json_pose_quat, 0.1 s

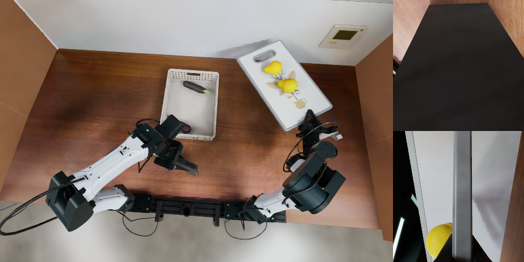R 377 -446 194, 100 -3 3, 3 2 -100, 10. L 164 54 143, -10 -30 -95, 94 -34 1, 50. Camera 6 -33 945, 33 2 -94, 7 -100 0
{"right": {"position": [0.377, -0.446, 0.194], "rotation": [0.505, -0.480, 0.507, -0.508], "gripper": 0.010}, "left": {"position": [0.164, 0.054, 0.143], "rotation": [0.095, 0.808, 0.567, -0.129], "gripper": 0.050}}

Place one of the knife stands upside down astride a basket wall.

{"right": {"gripper": 0.000}, "left": {"position": [0.166, 0.054, 0.139], "rotation": [0.087, 0.806, 0.570, -0.129], "gripper": 0.049}}
